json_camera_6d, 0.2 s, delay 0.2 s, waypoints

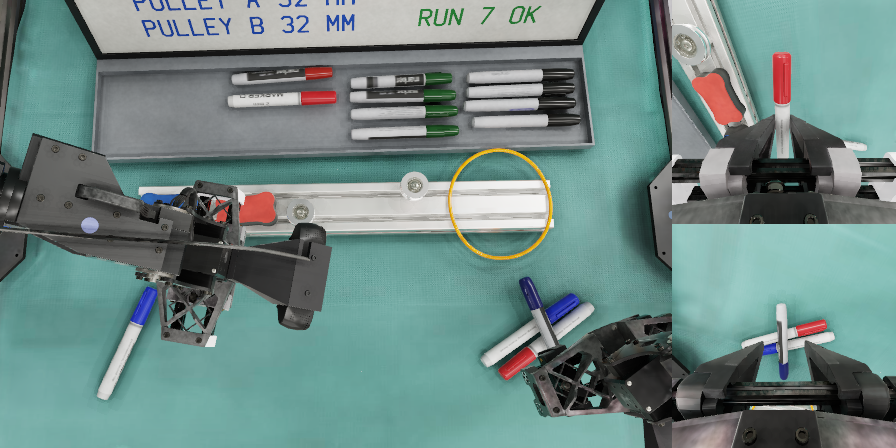R 254 145 586, 2 21 98, -94 34 -6, 46. L -127 51 601, -1 18 98, -17 97 -18, 13. Camera 681, -1 -20 -98
{"right": {"position": [0.254, 0.145, 0.586], "rotation": [0.347, 0.916, -0.201, -0.938, 0.343, -0.056], "gripper": 0.046}, "left": {"position": [-0.127, 0.051, 0.601], "rotation": [0.986, 0.166, -0.017, -0.166, 0.969, -0.185], "gripper": 0.013}}

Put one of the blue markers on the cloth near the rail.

{"right": {"position": [0.257, 0.146, 0.587], "rotation": [0.340, 0.918, -0.205, -0.940, 0.338, -0.043], "gripper": 0.046}, "left": {"position": [-0.128, 0.052, 0.601], "rotation": [0.986, 0.166, -0.028, -0.169, 0.968, -0.188], "gripper": 0.000}}
